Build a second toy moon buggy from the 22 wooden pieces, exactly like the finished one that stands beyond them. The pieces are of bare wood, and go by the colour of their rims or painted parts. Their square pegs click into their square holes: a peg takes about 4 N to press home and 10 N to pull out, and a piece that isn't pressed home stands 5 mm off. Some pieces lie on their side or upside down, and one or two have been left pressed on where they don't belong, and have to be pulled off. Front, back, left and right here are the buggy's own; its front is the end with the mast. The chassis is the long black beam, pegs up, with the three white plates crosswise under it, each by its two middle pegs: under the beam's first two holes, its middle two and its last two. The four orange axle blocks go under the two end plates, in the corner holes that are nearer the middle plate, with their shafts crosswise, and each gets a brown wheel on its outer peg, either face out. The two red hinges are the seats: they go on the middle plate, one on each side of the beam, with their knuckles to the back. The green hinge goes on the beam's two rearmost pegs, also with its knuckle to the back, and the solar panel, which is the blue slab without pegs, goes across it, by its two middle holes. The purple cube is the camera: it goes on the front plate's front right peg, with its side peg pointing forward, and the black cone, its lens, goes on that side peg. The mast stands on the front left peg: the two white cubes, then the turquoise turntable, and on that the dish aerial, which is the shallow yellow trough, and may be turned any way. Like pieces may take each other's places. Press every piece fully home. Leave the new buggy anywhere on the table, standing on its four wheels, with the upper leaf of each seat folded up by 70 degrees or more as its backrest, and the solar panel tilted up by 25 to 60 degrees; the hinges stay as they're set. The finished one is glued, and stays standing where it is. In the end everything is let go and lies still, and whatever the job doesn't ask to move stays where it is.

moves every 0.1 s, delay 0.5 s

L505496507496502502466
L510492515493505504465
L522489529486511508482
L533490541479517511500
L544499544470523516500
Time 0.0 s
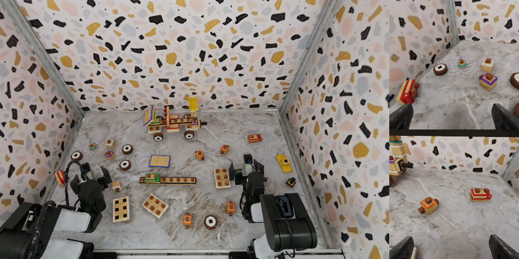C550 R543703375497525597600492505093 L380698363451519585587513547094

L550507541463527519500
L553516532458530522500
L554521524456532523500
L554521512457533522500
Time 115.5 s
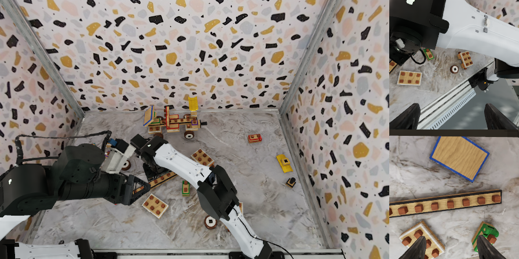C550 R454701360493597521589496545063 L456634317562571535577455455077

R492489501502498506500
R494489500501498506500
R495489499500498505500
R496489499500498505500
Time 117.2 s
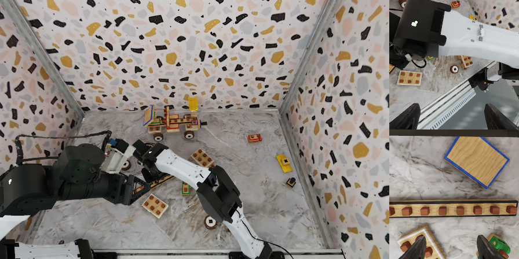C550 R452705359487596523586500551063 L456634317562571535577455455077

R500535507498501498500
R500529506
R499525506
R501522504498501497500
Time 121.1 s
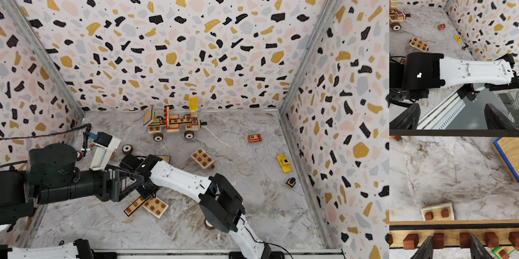C550 R448702339482597516564499577045 L456621317574553542567447449077

R494503497502497506490 L500495500
R494495498501498506490
R495492497501498505490
R497493496500498504490
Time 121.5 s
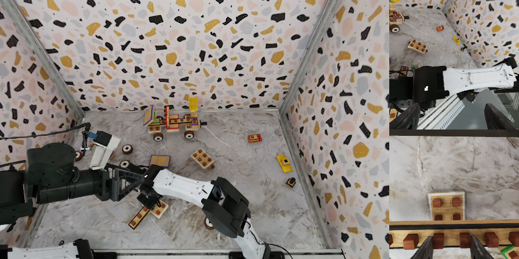C550 R450709335483597515558498582045 L456620317575551542566446448077

R499493495500498503490
R499493495500498503490
R500493495500499503490
R500493496
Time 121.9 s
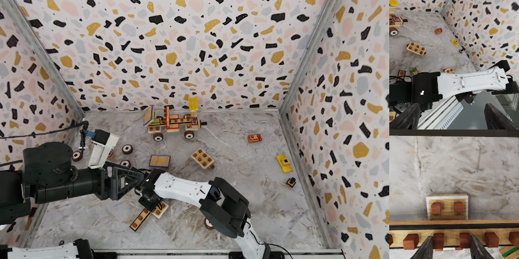C550 R449712335480597516557498582045 L456618317576550542565446447077

R499494498
R499497500
hold
R501502500
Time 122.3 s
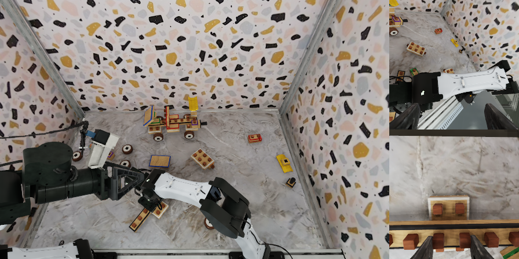C550 R449712335479597516556499583045 L456618317576550542565446447077

hold
hold
hold
R501512500499500497490
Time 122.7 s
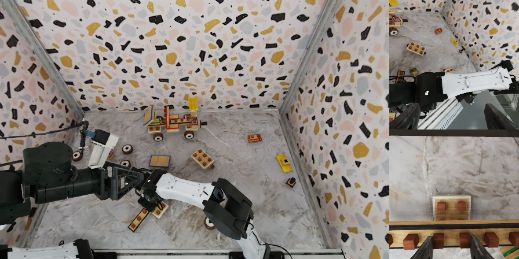C550 R448710334477596516556500583045 L456618317576550542565446447077

R502524499498500494490
R502523499498500494490
R502523499498500494490
R502519500498500495490
R502515500499500496490
R507521498497500494490
R512528495496500491490
R520537490494500488490
R528547486492500484490
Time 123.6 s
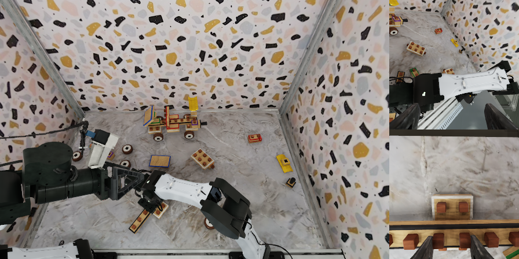C550 R449712334479597515556499583045 L456618317576550542565445448077

R532551483490500482490
R534548482490500482490
R533546483490500482490
R533546483490500482490
R521531489493500488490
R510517495497500494490
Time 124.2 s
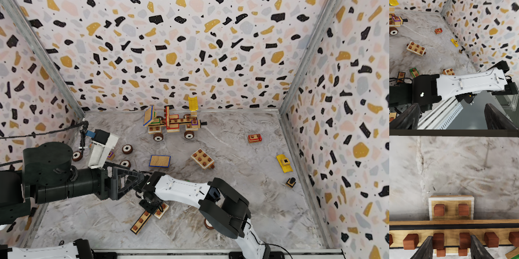C550 R449715334480597515556499583045 L456618317576550542565445448077

R503506499499500497490
R496495502501500501490
R497496502
R497496502
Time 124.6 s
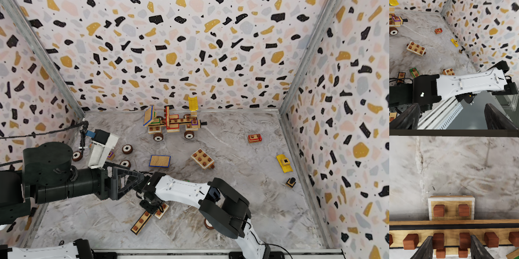C550 R449715334480597515556499583045 L456618317576550542565445448077

R497496502
R497497502
R497497502
R497497502
R497497502
R497497502
R497497502
R499498501
hold
R502502500
R504491498
R506481497
R520465490
R533450483
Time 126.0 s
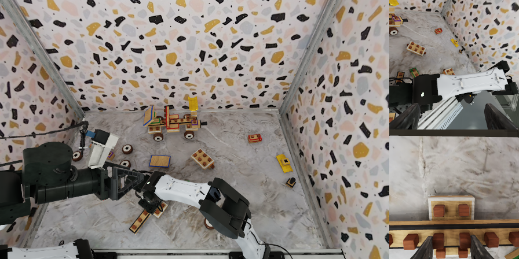C550 R448714334478596515556499583045 L456618317576550542565445448077

R555442478500510502490
R573445475499518501490
R588462475497531499490
R594476478496541497490
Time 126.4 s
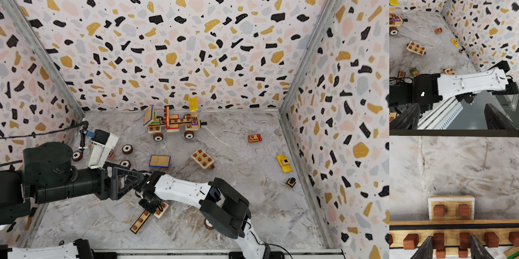C550 R450712333481597514556499583045 L456619317576550542565445448077

R597489482495550497490
R597494484496555498490
R592502485498557499490
R588508486499558500490
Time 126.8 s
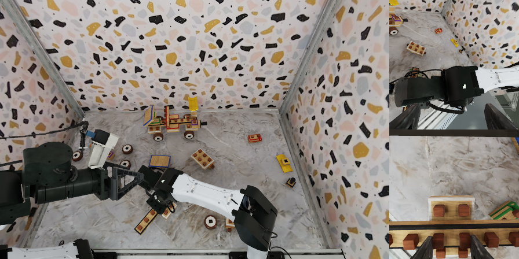C550 R466692325476596518564501577045 L456619317576550542565445448077

R565519498500552500490
R544527509501545499490
R515533520501530498490
R496536526501518499490
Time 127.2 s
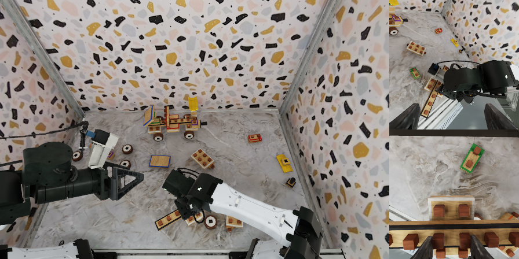C550 R493686319485596523592505539045 L456619317576550542565445448077

R490532524502510500490
R492529519503506500490
R498519511503504500490
R502512508503504500490
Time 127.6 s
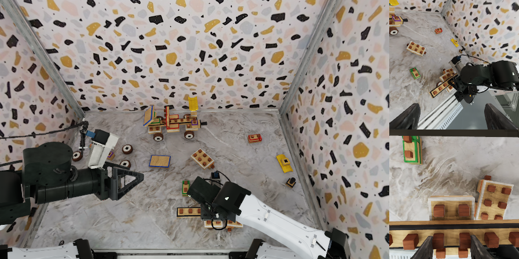C550 R509691318496596526600505496045 L456619317576550542565445448077

R505508506502504499490
R507508504502504498490
R508508503501503497490
R509508502501503497490
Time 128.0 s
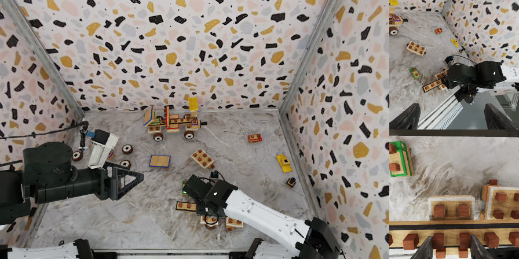C550 R505699323497596526599506491045 L456619317576550542565445448077

R508506502501503498490
R505504502
R502501502
hold
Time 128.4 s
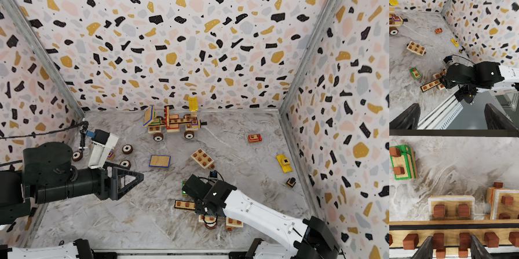C550 R504700324496596528599507490045 L456619317576550542565445448077

hold
hold
hold
hold
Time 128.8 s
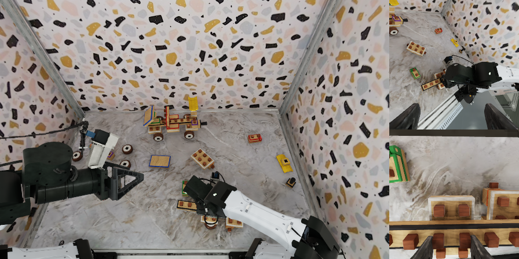C550 R506701324498596528599505487045 L456619317576550542565445448077

R500489500500500499490
R500479500
R499487503499499498490
R497499506499499497490
R499512504498499496490
R498517502498498497490
R498513501
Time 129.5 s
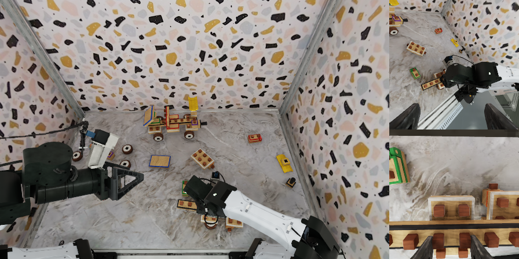C550 R506700324499596528599504487045 L456619317576550542565445448077

R499508501
R498503501
R498502501
R499502500
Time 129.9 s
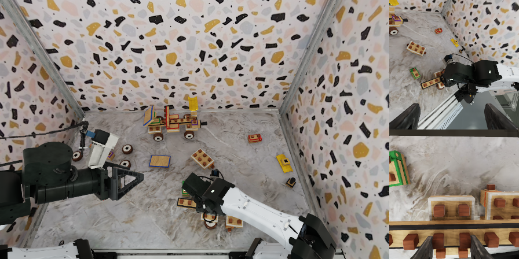C550 R506701326501596527599503486045 L456619317576550542565445448077

R499502499
R500502499
hold
hold
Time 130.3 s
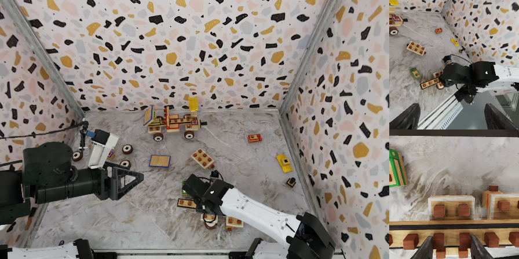C550 R506702326501596528599503486045 L456619317576550542565445448077

hold
R500508499498501497490
R501515499495501494490
R501513499496501494490
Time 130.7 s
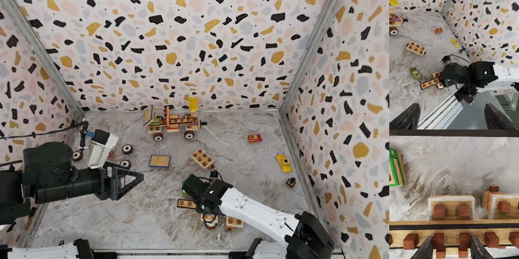C550 R506703326501596527599502488045 L456619317576550542565445448077

R501507499498501497490
R501503499
hold
R499504497499501501490
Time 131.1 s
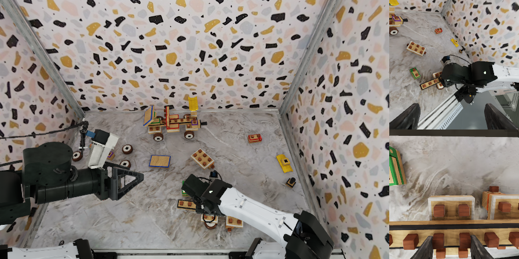C550 R506705326504597525599499488045 L456619317576550542565445448077

R497507495498502503490
R494511493496502505490
R492515491495502507490
R490517489494502508490
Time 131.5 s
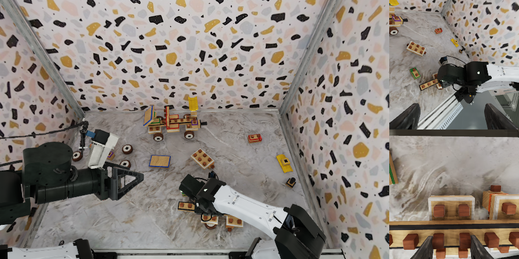C550 R506707326507597523599496488045 L456619317576550542565445448077

R489519488493503509490
R489517488493503508490
R490517488492502506490
R494512492494501504490
R498506495497501502490
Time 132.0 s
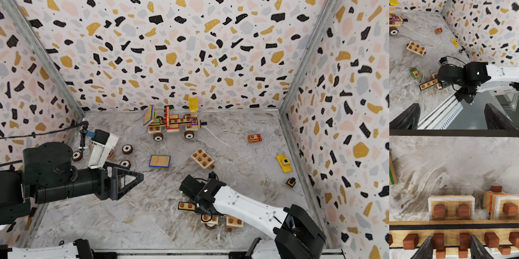C550 R506708326506597524599497488045 L456619317576550542565445448077

R500501497499501500490
R503496500500500499490
R502497499
R502497499
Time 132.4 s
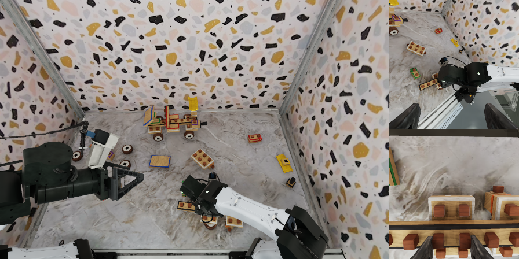C550 R505707326504597525599499487045 L456619317576550542565445448077

R502497499
R502497499
R502497499
R502497499
R502497499
R501497499
R500486500
R499476501
R492457510501497502490
R489446517500494501490
R484448538497485500490
R481460555494477498490
R484478569492470497490
R485486574493465498490
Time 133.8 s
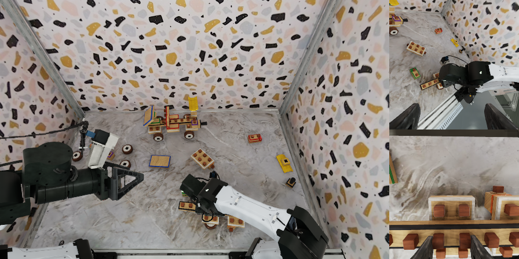C550 R506702327506597524599497487045 L456619317576550542565445448077

R492492576496463501490
R497495578498462502490
R506501576500462503490
R510505574502463503490
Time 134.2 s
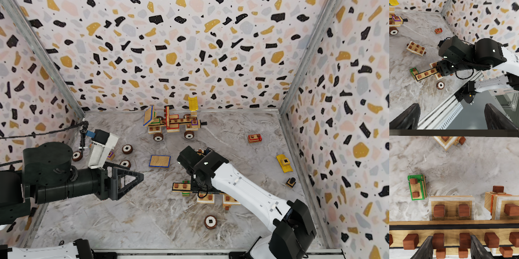C550 R501686345502597523600498499045 L456619317576550542565445448077

R514510565503466504490
R516511558504468504490
R514512547505472504490
R512511541506475504490
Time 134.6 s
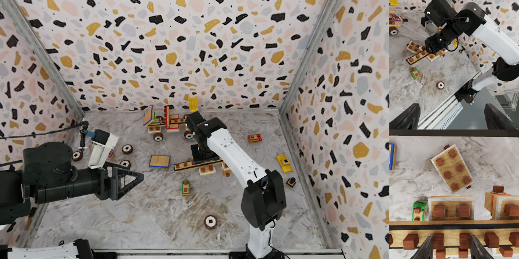C550 R503684373496598519596498528045 L456619317576550542565445448077

R506511532506480504490
R502509529506483505490
R496516522506487505490
R492524517506491505490
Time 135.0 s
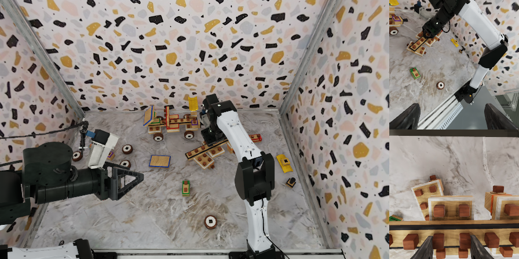C550 R513689393491598519586498551045 L456619317576550542565445448077

R490526512505494505490
R489524509505496505490
R488507512507497506490
R489497514508498506490
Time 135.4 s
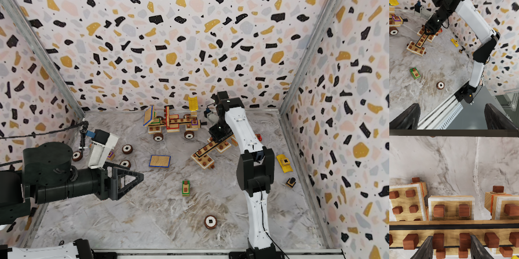C550 R519694400488598518577498563045 L456619317576550542565445448077

R490492513508498505490
R490492510506498505490
R491493507505498505490
R491493507505499505490
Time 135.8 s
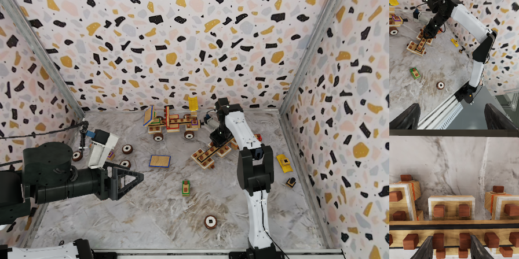C550 R519704399488598515575499566045 L456619317576550542565445448077

R492493506505499504490
R494493503503499503490
R496492502503499502490
R498492501
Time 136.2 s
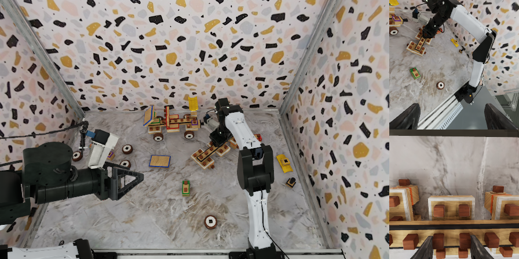C550 R519704401486597518574498567045 L456619317576550542565445448077

R498493500
R499495499
hold
hold
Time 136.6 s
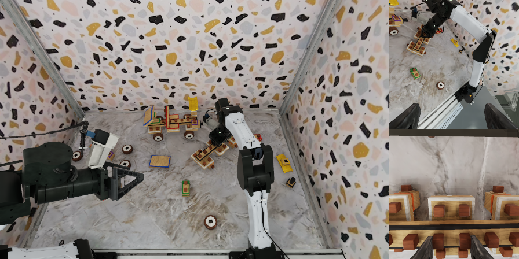C550 R517704402483597520574499567045 L456619317576550542565445448077

R500503499
R500502500
hold
hold
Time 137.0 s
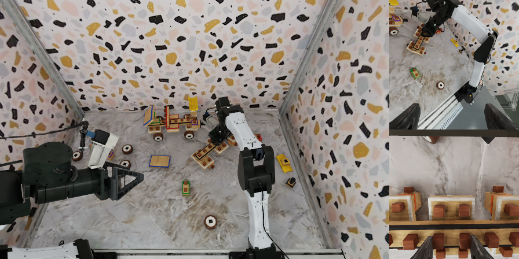C550 R517702403483596522574498567045 L456619317576550542565445448077

R500493500
R500485500
R500491500499501500490
R499499501
R500512499
R500517499
R500514499
R499507502
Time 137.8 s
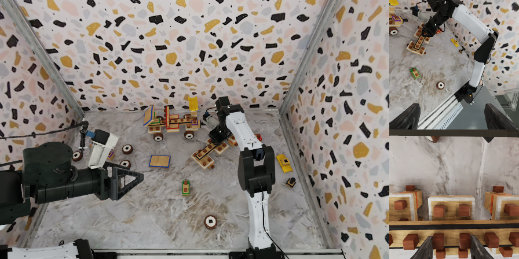C550 R517699403483596522574498567045 L456619317576550542565445448077

R499502503
R499502503
R499502502
R499502501
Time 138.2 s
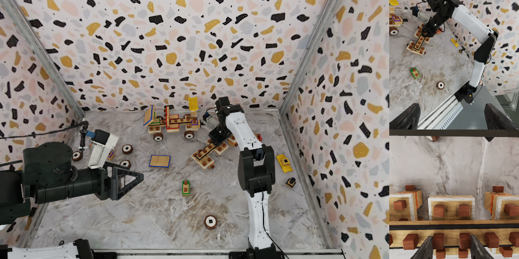C550 R517703402483596520574499567045 L456619317576550542565445448077

R500502501
R500502501
R500512500497500499490
R500522499495500499490
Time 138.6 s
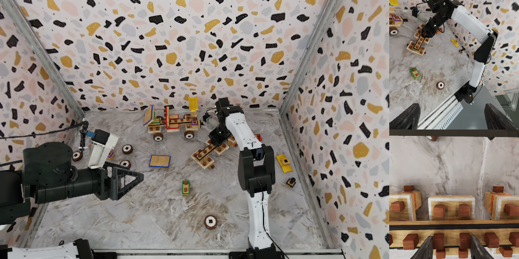C550 R517703402483596521574498567045 L456619317576550542565445448077

R500521499495500499490
R500520499496500499490
R500518498496500499490
R500515498497500499490
R504521497496500497490
R507527495495500494490
R513533493494499491490
R518538491493499487490
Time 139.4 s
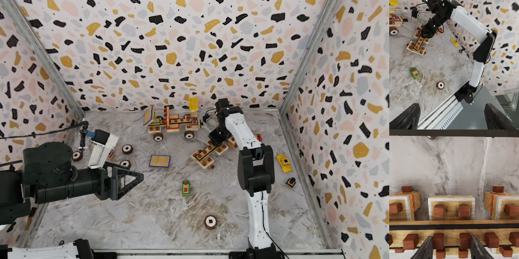C550 R517704402483596521574499567045 L456619317576550542565445448077

R521542490492499486490
R524545488491499483490
R524543488491499483490
R522541487491499484490
